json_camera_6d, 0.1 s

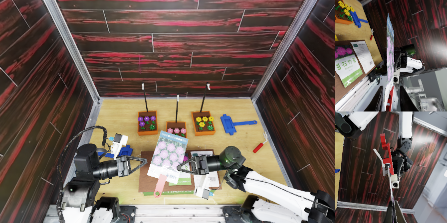R 46 208 619, -98 7 -16, 13 -35 -93, 3. L -88 181 603, 95 -13 29, 24 -31 -92, 26. Camera 914, 0 -63 -78
{"right": {"position": [0.046, 0.208, 0.619], "rotation": [0.122, 0.934, -0.335, 0.125, -0.349, -0.929], "gripper": 0.003}, "left": {"position": [-0.088, 0.181, 0.603], "rotation": [-0.209, -0.942, 0.262, 0.237, -0.309, -0.921], "gripper": 0.026}}

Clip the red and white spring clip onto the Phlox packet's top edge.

{"right": {"position": [0.050, 0.200, 0.646], "rotation": [-0.080, 0.939, -0.336, -0.008, -0.337, -0.941], "gripper": 0.000}, "left": {"position": [-0.095, 0.183, 0.608], "rotation": [-0.263, -0.870, 0.418, 0.246, -0.479, -0.842], "gripper": 0.027}}
